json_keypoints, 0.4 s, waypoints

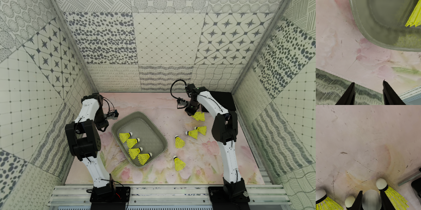R 477 -168 77, 13 -1 -99, 81 -58 11, 26. L 340 409 107, -9 12 -99, -79 -62 0, 40. Camera -106 62 878, 63 0 -77, 0 -100 0
{"right": {"points": [461.7, -167.1, 195.6, 458.8, -154.8, 74.1, 495.7, -181.1, 79.1]}, "left": {"points": [350.7, 394.7, 226.0, 316.1, 390.2, 107.3, 363.6, 427.6, 107.4]}}

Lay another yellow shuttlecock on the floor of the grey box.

{"right": {"points": [423.9, -124.0, 242.1, 425.1, -106.6, 121.6, 448.5, -140.0, 124.0]}, "left": {"points": [351.4, 394.1, 226.4, 315.8, 389.9, 107.9, 364.1, 427.4, 107.8]}}
